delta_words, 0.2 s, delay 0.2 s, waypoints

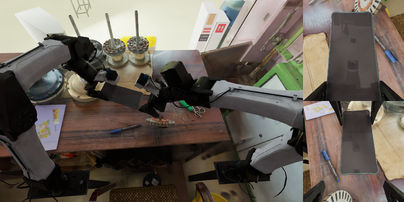R -8 502 300, -71 67 20, 29 1 96, 95. L -160 524 353, 56 82 -14, -29 4 -96, 81. Camera 652, 3 86 51, 100 -4 0

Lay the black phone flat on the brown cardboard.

R left 4 up 6 away 4 tipleft 1 L right 3 up 4 near 8 tipnear 3 ccw 1 tipright 2 close 17
